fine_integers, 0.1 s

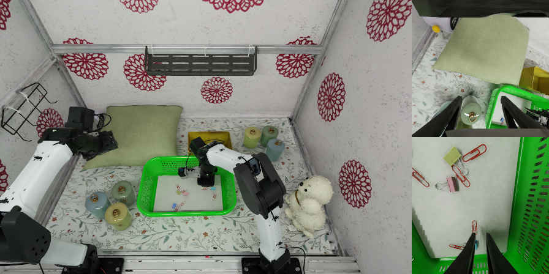R 322 -75 40, 5 11 -99, 100 -5 5, 19. L 362 292 234, 55 -2 -84, 33 -91 24, 70. Camera -143 -77 861, 67 0 -75, 0 -100 1
32153,-7499,3981,-22412,-21317,-1770,1860,36190,29173,23358,28248,5946,8339,6983

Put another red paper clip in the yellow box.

31305,-7508,3645,-22192,-21285,-1493,1868,36165,29154,23344,28252,5936,8312,7044
